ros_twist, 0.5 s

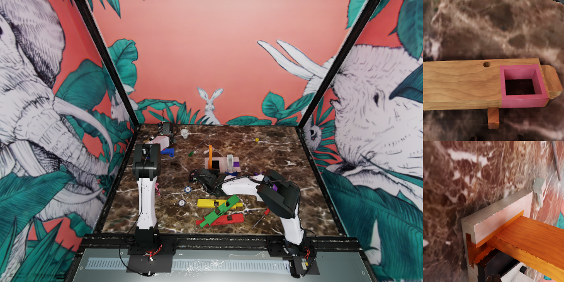R 331 52 51, 77 5 -64, 63 3 77, 0. L 591 354 14, 59 36 -72, 50 -86 -2, 29. Camera -129 56 874, 64 -1 -77, 1 -100 1

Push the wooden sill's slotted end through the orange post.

right_twist: {linear: {x: 0.000, y: 0.000, z: 0.000}, angular: {x: 0.00, y: 0.00, z: 0.00}}
right_gripper: {position: 0.000}
left_twist: {linear: {x: 0.007, y: 0.003, z: -0.007}, angular: {x: 0.00, y: 0.00, z: 0.00}}
left_gripper: {position: 0.029}
